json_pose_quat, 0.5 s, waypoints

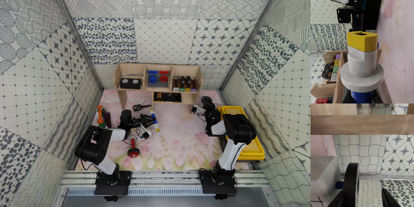R 474 -325 146, 99 -10 -3, 3 1 100, 51. L 305 70 167, 25 -96 -12, -5 11 -99, 24. Camera -122 72 881, 62 -1 -78, 0 -100 1
{"right": {"position": [0.474, -0.325, 0.146], "rotation": [0.517, 0.531, 0.485, 0.465], "gripper": 0.051}, "left": {"position": [0.305, 0.070, 0.167], "rotation": [0.076, -0.102, 0.742, -0.658], "gripper": 0.024}}

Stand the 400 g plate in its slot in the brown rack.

{"right": {"position": [0.483, -0.328, 0.136], "rotation": [0.526, 0.524, 0.476, 0.472], "gripper": 0.036}, "left": {"gripper": 0.000}}
